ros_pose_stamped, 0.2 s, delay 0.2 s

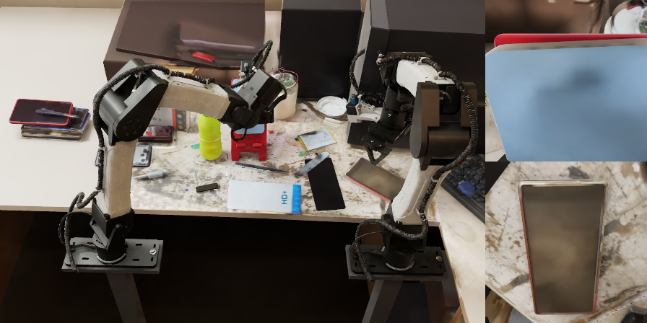R 246 -304 113, 1 0 -100, 79 -62 1, 93. L 364 21 135, 82 0 -57, 3 -100 4, 75. Camera -661 4 1019, 69 2 -73, 3 -100 0
right_pose: {position: {x: 0.2464, y: -0.3043, z: 0.1131}, orientation: {x: 0.899, y: 0.438, z: 0.005, w: 0.001}}
right_gripper: {position: 0.0929}
left_pose: {position: {x: 0.3642, y: 0.0207, z: 0.1348}, orientation: {x: 0.887, y: 0.020, z: 0.462, w: 0.011}}
left_gripper: {position: 0.0751}

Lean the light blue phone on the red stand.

right_gripper: {position: 0.0940}
left_pose: {position: {x: 0.3597, y: 0.0198, z: 0.1070}, orientation: {x: 0.893, y: 0.002, z: 0.450, w: -0.003}}
left_gripper: {position: 0.0644}
